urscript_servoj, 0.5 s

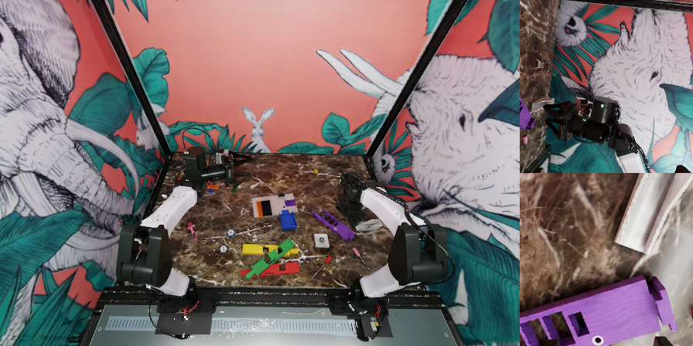R joints 5 89 63 -59 15 70, 285 -319 94, 10 -24 -97, -91 -42 1, 55. L joints -8 86 63 9 61 -82, 378 98 300, 34 -93 -11, 13 -7 99, 78. Camera -129 56 874, 64 -1 -77, 1 -100 1
servoj([0.0929, 1.5573, 1.1042, -1.0299, 0.2599, 1.2158]) # right
rq_move(112) # right
servoj([-0.1390, 1.5077, 1.0979, 0.1588, 1.0610, -1.4365]) # left
rq_move(51) # left

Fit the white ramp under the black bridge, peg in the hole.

servoj([-0.0409, 1.5841, 1.1899, -1.0999, 0.2849, 1.3329]) # right
rq_move(115) # right
rq_move(48) # left
